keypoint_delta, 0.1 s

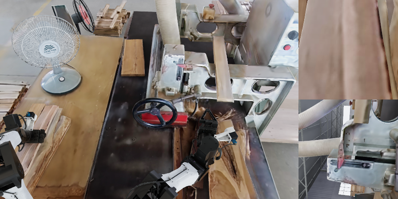R 237 701 557, 16 -9 98, 7 99 7, 88. L -582 931 626, -5 80 60, 100 6 0, 81. Camera 1019, 0 73 69, 100 0 0

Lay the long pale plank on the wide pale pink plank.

R539502513504522508487514494 L498527501499492498538506503
